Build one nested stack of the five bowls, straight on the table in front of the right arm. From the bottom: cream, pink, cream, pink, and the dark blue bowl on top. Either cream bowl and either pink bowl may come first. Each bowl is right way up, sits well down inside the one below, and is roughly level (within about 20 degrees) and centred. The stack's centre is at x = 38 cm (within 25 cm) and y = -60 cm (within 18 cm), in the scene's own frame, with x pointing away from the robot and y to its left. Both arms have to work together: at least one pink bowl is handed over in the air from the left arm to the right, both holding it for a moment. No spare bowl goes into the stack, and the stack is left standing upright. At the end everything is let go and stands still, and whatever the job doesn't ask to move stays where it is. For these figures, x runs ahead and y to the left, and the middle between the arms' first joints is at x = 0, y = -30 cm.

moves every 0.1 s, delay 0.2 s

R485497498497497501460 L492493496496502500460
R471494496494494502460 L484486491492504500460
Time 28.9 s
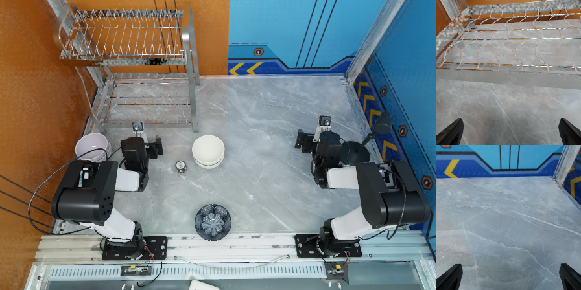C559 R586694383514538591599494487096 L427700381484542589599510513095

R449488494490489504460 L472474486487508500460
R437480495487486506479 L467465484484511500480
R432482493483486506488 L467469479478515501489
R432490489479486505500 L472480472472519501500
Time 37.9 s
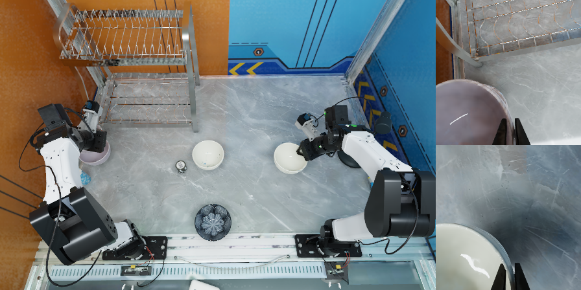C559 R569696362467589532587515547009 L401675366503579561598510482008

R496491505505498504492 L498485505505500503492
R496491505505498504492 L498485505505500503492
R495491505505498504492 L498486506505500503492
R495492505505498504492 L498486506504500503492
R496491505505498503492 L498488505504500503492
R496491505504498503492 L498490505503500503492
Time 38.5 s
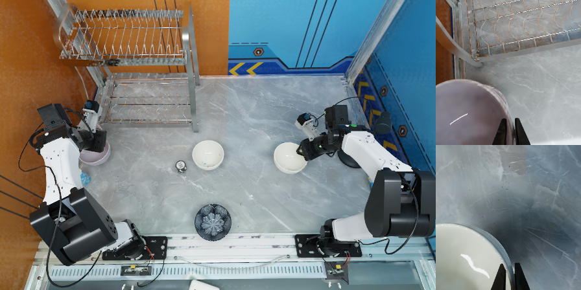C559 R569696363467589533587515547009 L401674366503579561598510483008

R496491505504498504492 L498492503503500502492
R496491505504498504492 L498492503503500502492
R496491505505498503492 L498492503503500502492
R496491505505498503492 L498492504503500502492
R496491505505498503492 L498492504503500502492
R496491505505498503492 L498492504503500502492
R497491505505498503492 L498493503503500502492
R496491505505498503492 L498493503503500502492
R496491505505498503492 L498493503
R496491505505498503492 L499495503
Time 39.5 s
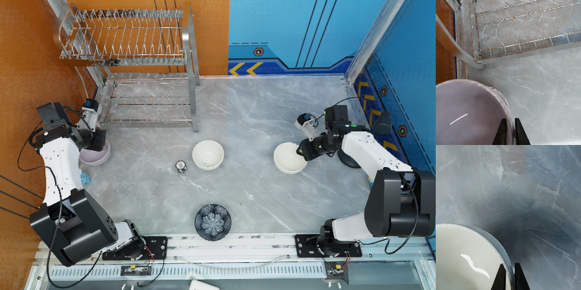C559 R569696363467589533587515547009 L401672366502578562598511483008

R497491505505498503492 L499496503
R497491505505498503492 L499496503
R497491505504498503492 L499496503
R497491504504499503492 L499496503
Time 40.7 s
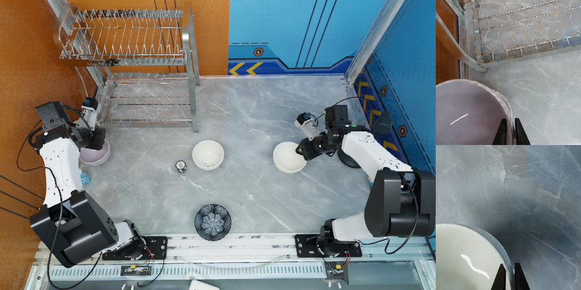C559 R568696363466588533586515549009 L401671367501577564598513483008

R499493503503499502492
R498493502503499502492
R498493502503499501492
R498493502503499501492
R499493503503499501492
R499493503503500501492
R499493503503499501492
R499503504500499499492 L511500497500503500492
R499512505497500497492 L521500494500506500492
R499519506497500497492 L538500487499514500492
R499521507498500497492 L550505480498519499492
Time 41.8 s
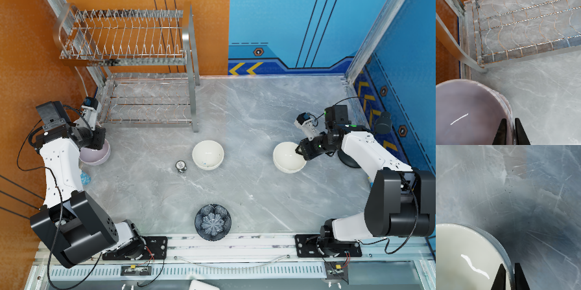C559 R568696363465588533586516549009 L402670367501576565597514482008

R501515508 L558512474495524498492
R501512508 L563516471493527497492
R501507506 L564516471493529497492
R501503505 L563516470493529497492
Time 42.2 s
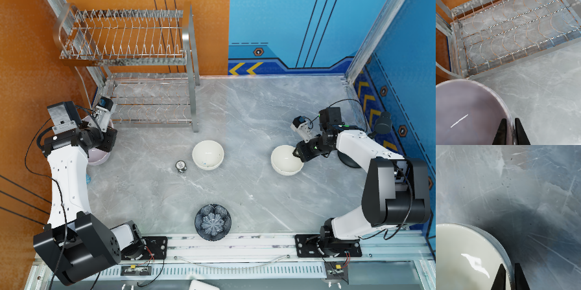C559 R568703364466590529586516549009 L415666364510574567592518466008

R501502503501501499528 L562515470493529497492
R501502502501501499528 L561515470493529497492
R501502501500501499521 L559515471493529497492
R501503499 L558515470493529498492
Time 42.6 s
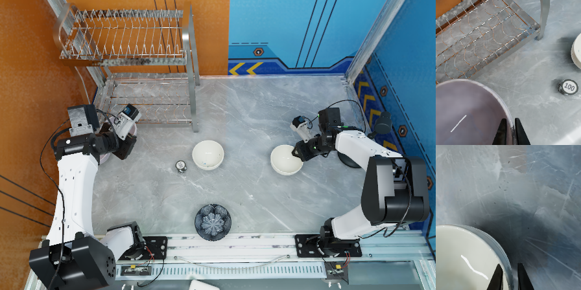C559 R568703365466589531586515549025 L433666358527575561579519442008

R502492499 L556514471493529498492
R503480501 L555513471493528498492
R494463502500498500500 L553512472493528498492
R485448502503496501500 L552511474493528499492
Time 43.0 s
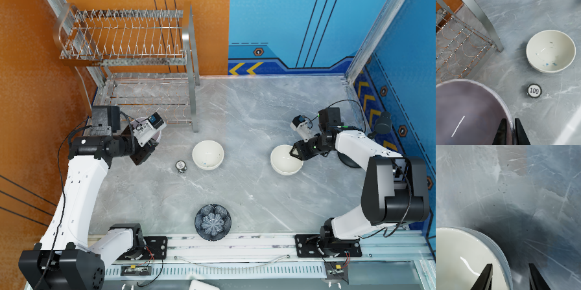C559 R568703366466589531586515549036 L451666352543575550559518421008

R471445496504493502500 L552509477493528499492
R460447491504491503500 L551507479494528500492
R455453488502491504500 L550505480495527499492
R455456488502492504500 L549506481495527499492
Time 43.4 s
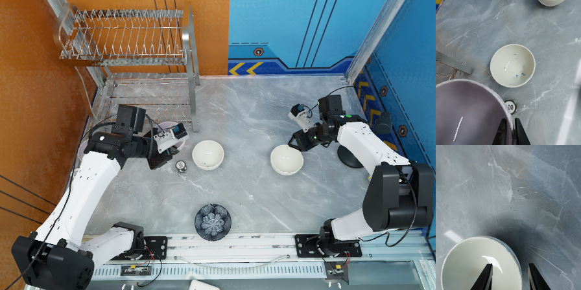C559 R562689368463587534583513555036 L468667346554577534534517407008

R456456489502492504500 L549506481495528500492
R456454490504493504500 L549506483495528500492
R456453491504493505500 L549505482495529500492
R457454491504493505500 L548506482494529500492
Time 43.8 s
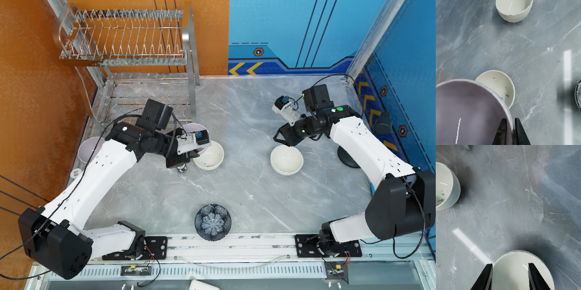C559 R546676366456583533574514566036 L484666343561577518508517402008

R461459491503494505500 L545508481494528501492
R463467492502495504500 L542509481494527501492
R470484493500497502500 L535512481493524501492
R475496495499498501500 L530513482493521501492
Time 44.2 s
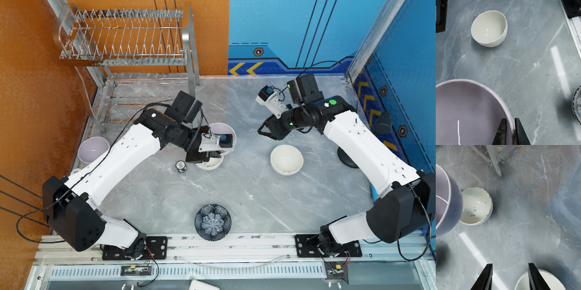C559 R531661364447578533566513574036 L500665341563578502481518403008

R486505498 L522516483492516501492
R494507502 L516517484492512502492
R499507505502502500500 L508517485492509502492
R500509504502502499500 L504516487492506501492
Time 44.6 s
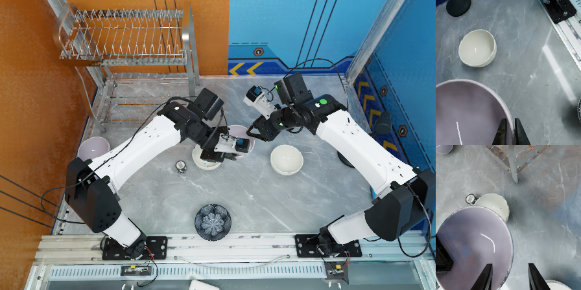C559 R522659361443577530562516577036 L511666340562578492465519408008

R501505504502502499500 L501514488492505501492
R500500504502502499500 L500513488492504501492
R501499504503502499500 L500512489492504501492
R501499504502502499500 L500513489492504501492
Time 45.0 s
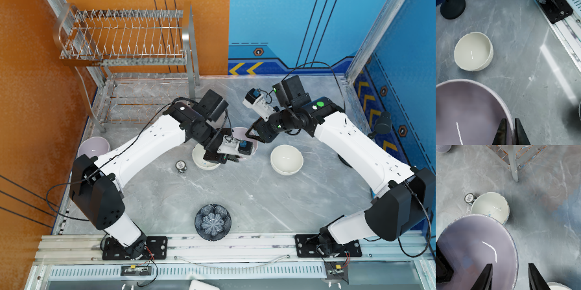C559 R522661361443577529562516577036 L512668339562578490462518409008

R501499504502502499500 L500513489492504501492
R502499503502502499500 L500513489492504501492
R502499503502502499500 L500513489492504501492
R502499503502502499500 L500513489492504501492
R502500503502502499500 L499512489493503501492
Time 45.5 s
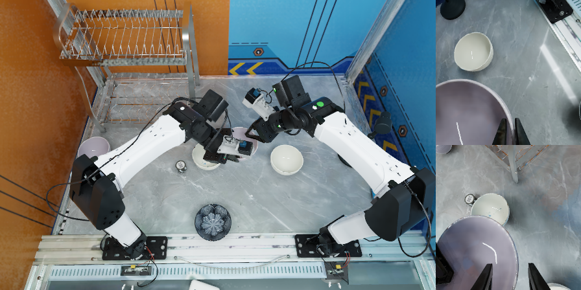C559 R522661361443577529562516577036 L512668339562578489461518410008

R502500503502502499500 L498509491494502502492
R502500503 L497506492496501502492
R502499503 L498504494497501501492
R502499503 L498504495
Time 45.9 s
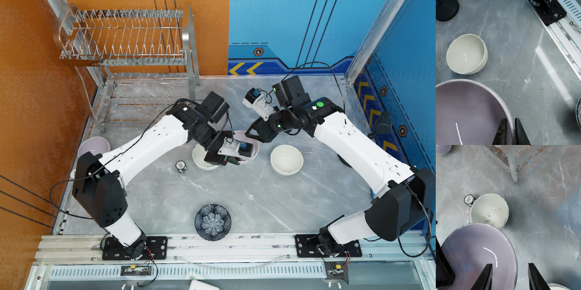C559 R522661361443577530562516576036 L513670338561577485459515410008

R502499502 L498504495
R502499502 L498504496
R502499502 L497504496
R502499502 L497504496
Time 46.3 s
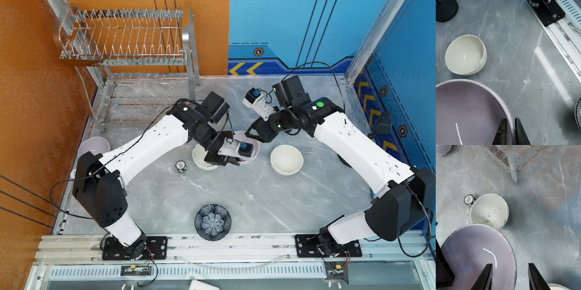C559 R522661361443577530562516576036 L513670337562577484459515410008

R502499502 L497504496
R501499502 L497504496
L497504496
L497504496
L498503497
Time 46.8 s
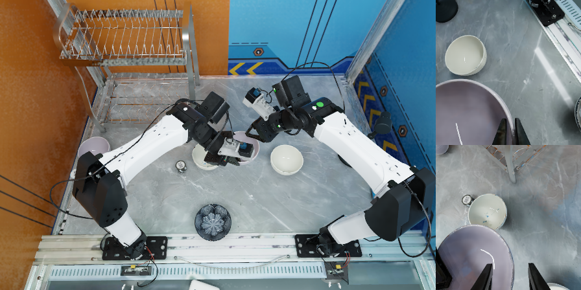C559 R522662362444577531563515576036 L513670337562577484458514410008

L499501498
hold
hold
hold
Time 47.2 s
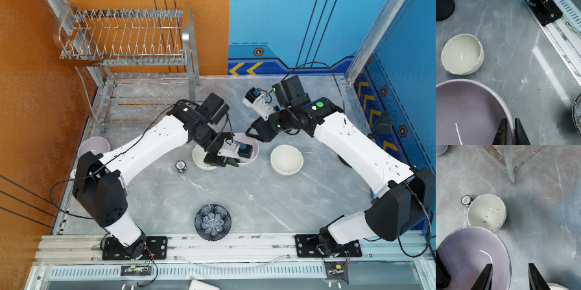C559 R522662362445577532564515576036 L512671336561577483458513410008

R499508498500500499500
R497518496
R496524495500500498500
R495524497
R496515501
R496510503
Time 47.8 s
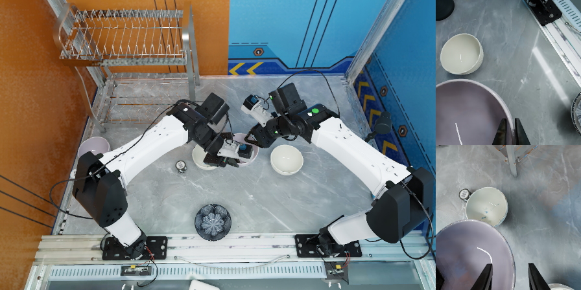C559 R522668360446579530563515576036 L512671336561578482458512410008

R497502504
R498499503
R499497503501500500465
R500498502501500500465
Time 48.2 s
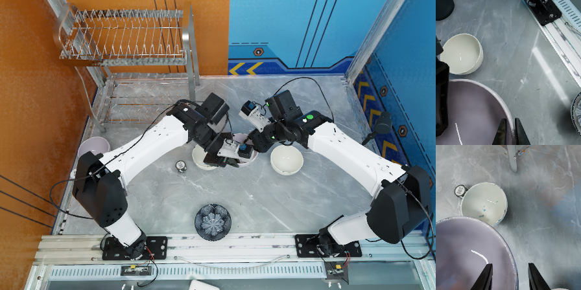C559 R521672359446579531564514576036 L512671336561578482458512410008

R500499501500500499485
R499499499501496499489 L498501500
R498499498502494499490 L497500500
R498498498502493499491 L498500500
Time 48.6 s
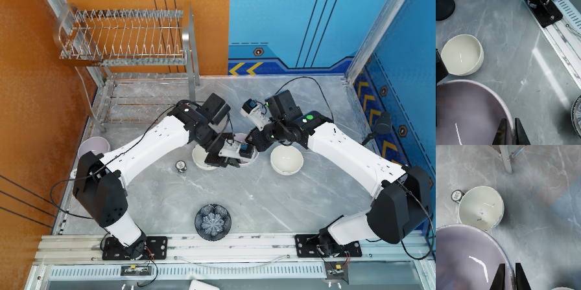C559 R521672360448579533568515572011 L513671336561577483459512410008

R498498498502493499491 L498500499
R498498498502492499491 L498500499
R498498498503492499491 L498500499
R498498498502492499491 L498500499
R498498498502492499491 L498500499501501501528
R498498498503492499491 L498500499501501501528
R498498498502493499491 L498500500500501501521
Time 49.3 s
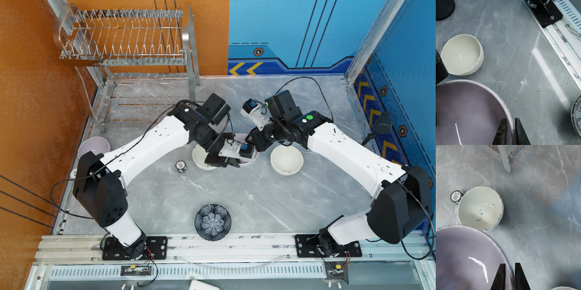C559 R521672360448579533569515571010 L513671336561577482459512410011

R497497499501496501491 L498501501
R497497499500497502491 L498501501
R497497500500498502491 L498501502499497502500
R497497500500498502491 L497486501499496502500
